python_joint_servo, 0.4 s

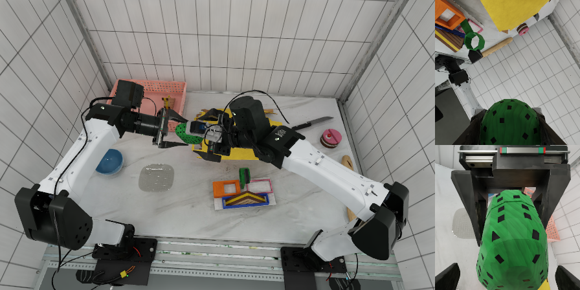R joints 49 84 79 -23 -16 -42, 261 67 305, 35 81 -47, 87 -9 49, 91. L joints -9 77 75 -53 61 -95, 273 108 295, 13 -90 -41, 87 -10 49, 63. Camera -145 0 856, 56 3 -83, 5 -100 1
right.servo_j([0.848, 1.463, 1.376, -0.409, -0.271, -0.732])
right.gripper.move(0.091)
left.servo_j([-0.161, 1.352, 1.303, -0.919, 1.068, -1.664])
left.gripper.move(0.063)

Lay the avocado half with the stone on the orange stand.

right.servo_j([0.851, 1.479, 1.396, -0.409, -0.271, -0.731])
right.gripper.move(0.092)
left.gripper.move(0.022)
